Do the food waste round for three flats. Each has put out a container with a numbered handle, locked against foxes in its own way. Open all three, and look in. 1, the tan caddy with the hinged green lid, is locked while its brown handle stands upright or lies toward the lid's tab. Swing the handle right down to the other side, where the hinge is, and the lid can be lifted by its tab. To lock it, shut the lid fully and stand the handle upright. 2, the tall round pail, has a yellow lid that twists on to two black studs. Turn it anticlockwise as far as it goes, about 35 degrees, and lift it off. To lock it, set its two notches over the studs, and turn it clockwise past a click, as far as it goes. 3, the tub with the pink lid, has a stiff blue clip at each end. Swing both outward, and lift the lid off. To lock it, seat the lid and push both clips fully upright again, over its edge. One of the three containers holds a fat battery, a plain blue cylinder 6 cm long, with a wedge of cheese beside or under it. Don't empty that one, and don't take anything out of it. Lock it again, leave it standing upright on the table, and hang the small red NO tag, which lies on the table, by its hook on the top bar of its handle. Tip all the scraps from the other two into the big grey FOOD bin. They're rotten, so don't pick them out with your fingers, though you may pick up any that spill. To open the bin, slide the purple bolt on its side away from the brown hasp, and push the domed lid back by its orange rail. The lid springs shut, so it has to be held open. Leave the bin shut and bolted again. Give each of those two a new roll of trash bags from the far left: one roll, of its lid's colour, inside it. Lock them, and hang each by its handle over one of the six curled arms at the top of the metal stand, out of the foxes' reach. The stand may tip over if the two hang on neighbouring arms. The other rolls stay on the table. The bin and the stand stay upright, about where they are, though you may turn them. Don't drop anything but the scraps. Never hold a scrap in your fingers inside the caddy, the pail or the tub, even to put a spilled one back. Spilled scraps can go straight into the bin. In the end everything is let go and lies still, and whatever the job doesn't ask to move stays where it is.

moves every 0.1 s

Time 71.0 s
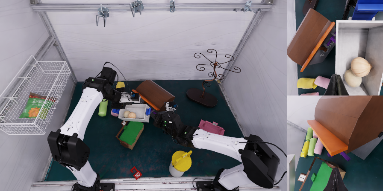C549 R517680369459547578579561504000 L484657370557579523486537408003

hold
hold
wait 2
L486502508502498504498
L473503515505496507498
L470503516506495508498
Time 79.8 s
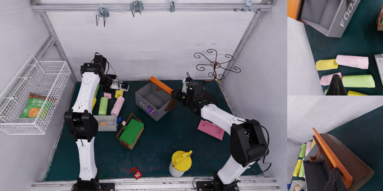C549 R543674406458546578579562506000 L465663401543585532472546416000

R501503499 L505482511509501499500
R501503499 L503484510508500499500
R500503499 L503487508507500499500
R500503499 L502487508506500499500
R500503499 L502488508506500499500
R500503499 L502488507506500499500
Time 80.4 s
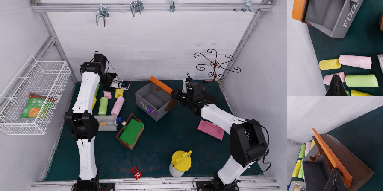C549 R544674407459546578579561505000 L465661402543583534472549417000

R500503498 L502492505504500499500
R500502499 L501494504504500500500
R500503499 L501494503
R500502499 L500495502
R500503499 L500496500
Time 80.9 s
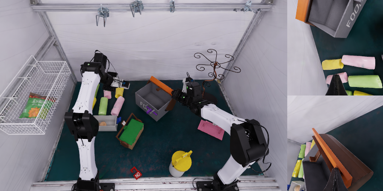C549 R544674407459546578579561505000 L466660404544582537472551419000

R500503499 L499497499
R500502499 L499497499
R500502499 L499498498
R500502499 L499498498
R500502499 L499498498
L499497498
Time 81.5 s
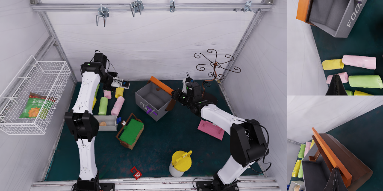C549 R544675406459547578579561505000 L466660404544582537472552419000

L499498498
L499498498
hold
hold
hold
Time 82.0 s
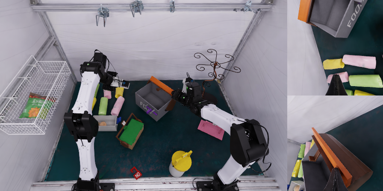C549 R544675406459547578579561505000 L466659404544582538472552420000

L499502500
L489513496495496502514
L478523493491492504507
L476524493490491505505
L471524492490490505500
L467526489489489506507
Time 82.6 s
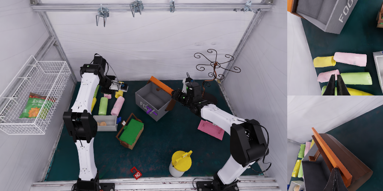C549 R544675406459547578579561505000 L461667401538587531475542413007

L467530486488489506506
L466530485488489506512
L467529484488489506509
L466529484488489506505
L473521489492491504500
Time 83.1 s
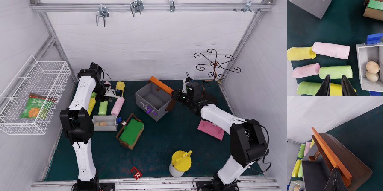C549 R544675406459547578579561505000 L450679394528594520484525404020

L473521488491492504506
L472522486490492504506
L471524483489491505500
L477519486491493504500
L480517487492494503500
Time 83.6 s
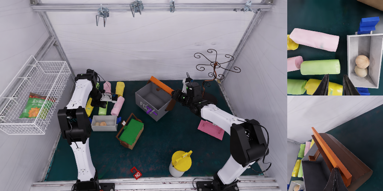C549 R544675406459547578579561505000 L441688389523597511492514401025

L483514489493495502500
L483516487492495502500
L483515488493495502500
L486513489493496502500
L489510492495497501500
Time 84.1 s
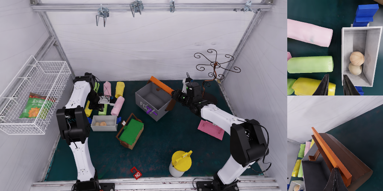C549 R544675406459547578579561505000 L437692386521598506496507400025

L491508494495498501500
L491510493495497500500
L490512492494497500500
L490514491493497500500
L490513492494497500500
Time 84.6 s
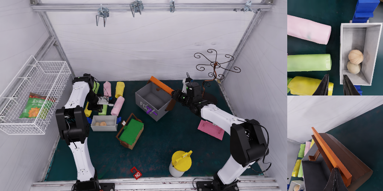C549 R544675406459547578579561505000 L435693385520598505498506400025

L492512492494498500500
L494512493494499500500
L495510495495499500500
L495509495495499500500
L495509495495499500500
L495509495495499500500
L496509495496499500500
